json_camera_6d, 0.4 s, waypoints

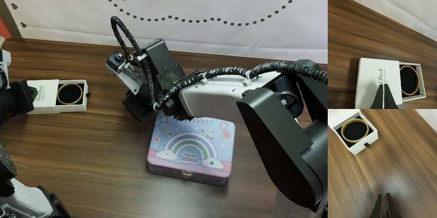R -78 -25 761, -54 3 84, 59 -70 40, 6. L -306 -39 762, 25 -29 92, 92 -22 -32, 2. Camera 708, 0 -49 -87
{"right": {"position": [-0.078, -0.025, 0.761], "rotation": [-0.605, -0.712, -0.356, 0.588, -0.701, 0.403], "gripper": 0.006}, "left": {"position": [-0.306, -0.039, 0.762], "rotation": [-0.292, -0.933, -0.209, 0.923, -0.217, -0.319], "gripper": 0.002}}

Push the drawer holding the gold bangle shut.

{"right": {"position": [-0.149, -0.026, 0.787], "rotation": [-0.530, -0.672, -0.516, 0.534, -0.738, 0.413], "gripper": 0.005}, "left": {"position": [-0.321, -0.039, 0.779], "rotation": [-0.149, -0.923, -0.356, 0.915, 0.008, -0.402], "gripper": 0.002}}
